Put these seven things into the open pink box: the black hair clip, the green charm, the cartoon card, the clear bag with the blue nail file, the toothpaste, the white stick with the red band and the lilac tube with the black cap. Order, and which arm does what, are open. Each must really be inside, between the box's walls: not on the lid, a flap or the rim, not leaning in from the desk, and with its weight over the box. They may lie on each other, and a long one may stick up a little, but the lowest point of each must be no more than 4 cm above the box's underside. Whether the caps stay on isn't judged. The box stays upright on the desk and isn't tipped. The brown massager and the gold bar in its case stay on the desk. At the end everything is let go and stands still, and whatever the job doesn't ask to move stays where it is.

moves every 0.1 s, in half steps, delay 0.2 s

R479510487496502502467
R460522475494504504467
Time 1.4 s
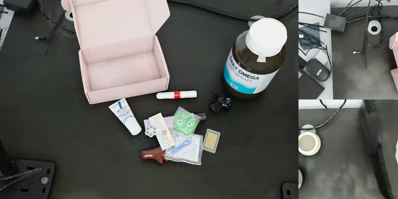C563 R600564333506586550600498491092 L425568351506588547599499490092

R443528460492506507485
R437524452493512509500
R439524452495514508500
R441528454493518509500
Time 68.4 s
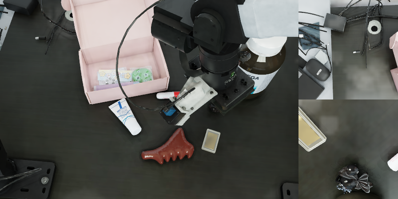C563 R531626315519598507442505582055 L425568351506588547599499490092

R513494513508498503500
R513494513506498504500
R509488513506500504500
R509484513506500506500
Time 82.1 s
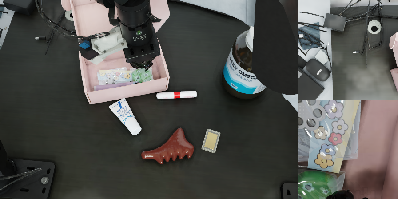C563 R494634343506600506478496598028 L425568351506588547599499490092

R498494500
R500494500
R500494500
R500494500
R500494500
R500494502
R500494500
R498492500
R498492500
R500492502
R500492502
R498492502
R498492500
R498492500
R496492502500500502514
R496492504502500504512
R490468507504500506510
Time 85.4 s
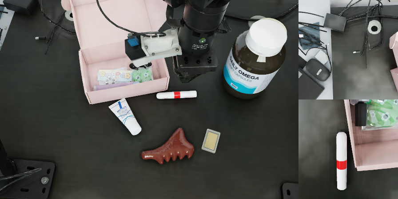C563 R516622326492600499494500600030 L425568351506588547599499490092

R504498496503504508500
R504502496500504506500
R504500498500504506500
R502500500502504506500
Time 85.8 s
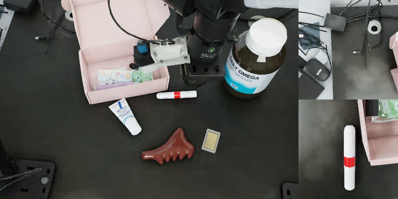C563 R518625323490599498496501600030 L425568351506588547599499490092

R502500500502502506500
R504500500502502506500
R502496502
R502490502
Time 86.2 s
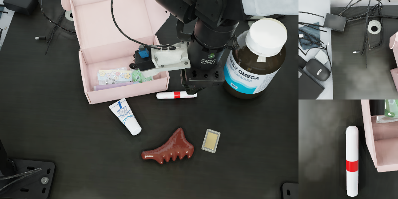C563 R518628323489599498496502600030 L425568351506588547599499490092

R500484504
R500484504
R500484504
R500484504
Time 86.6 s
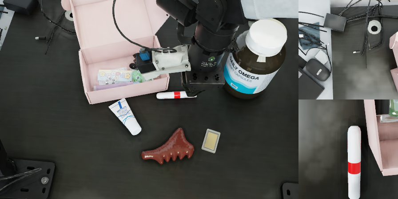C563 R519629323489599498497502600030 L425568351506588547599499490092

R500484504
R500484504
R500484504
R500484504
R500488504
R500494502
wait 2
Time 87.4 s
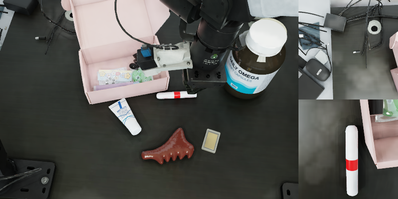C563 R519627323487599499497500600030 L425568351506588547599499490092

hold
R498520502
R498536502
R500544500
R504538496496500494500
R504540496494500494500
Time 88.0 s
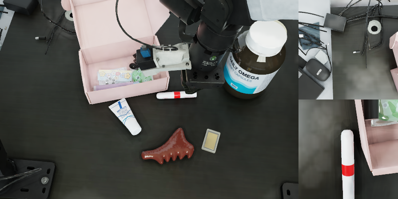C563 R518629324485599501497498600030 L425568351506588547599499490092

R502544496494500494500
R504546494493500492500
R503544492493500492500
R503540492493500492500
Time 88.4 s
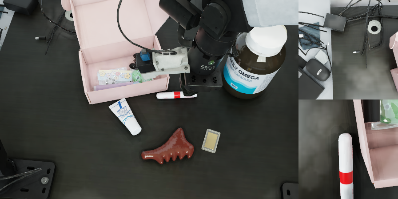C563 R517632324484599502497498600030 L425568351506588547599499490092

R503540492493500492500
R501540492493500492500
R501538492493500492500
R503532492494500494500
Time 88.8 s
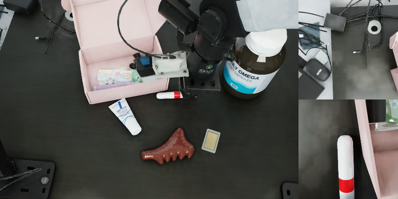C563 R517635324484599501498498600030 L425568351506588547599499490092

R503526492496500494500
R503524492496498494500
R503522492496498494500
R501520492496498494500
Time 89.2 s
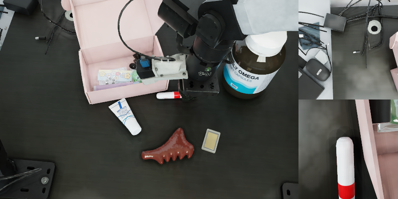C563 R517637324485599501498499600030 L425568351506588547599499490092

R501520492496498494500
R502520494496498494500
R502520494496498494500
R502520494496498494500
R501520492496498494500
R501520492496498494500
R502516494496500494500
R502514496
R502514496
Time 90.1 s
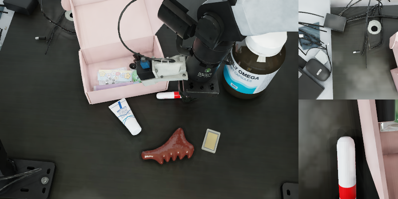C563 R518638324485599500498499600030 L425568351506588547599499490092

R502514496
R502512496
R502512498
R502512496
R502512496
R502512496
R502512496
R502512496
R502510498
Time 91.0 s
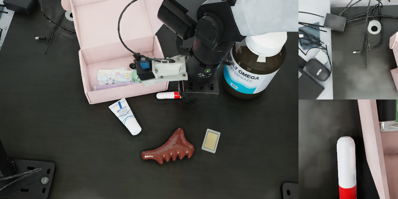C563 R518638324486599500499500600030 L425568351506588547599499490092

R500504500
R500504500
R500504500500500498469
R500504500500500498469
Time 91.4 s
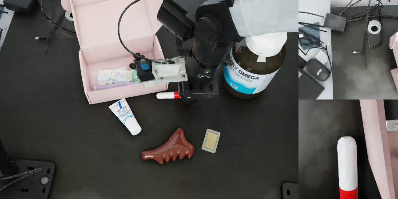C563 R518639324486599499499500600030 L425568351506588547599499490092

R502506498498500498488
R502506498500498498488
R500506498500498498488
R502506498
R502506498
R502506498
R502506498
R502506498
R502504498
R502504498
R502504498
R502504498
R502504498
R502504498
R502504500
R502504500
R502504500
R500504500
R500504500
R500504500
R498474506502500502490
R497444512504500504490
R497398514504504502490
R490356525510508503490
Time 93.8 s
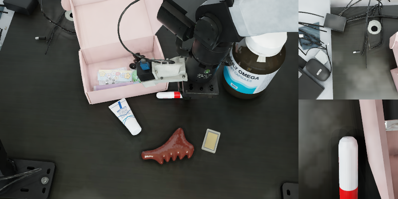C563 R519639323488599498499501600013 L425568351506588547599499490092

R455360541516510507490
R429382549519512511490
R419412541514512507490
R418450533506514500490
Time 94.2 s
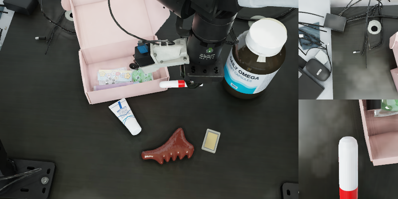C563 R517624324492600497500503600013 L425568351506588547599499490092

R416470532504514498490
R410474534506516500490
R434472526508512501490
R434474526508514501490
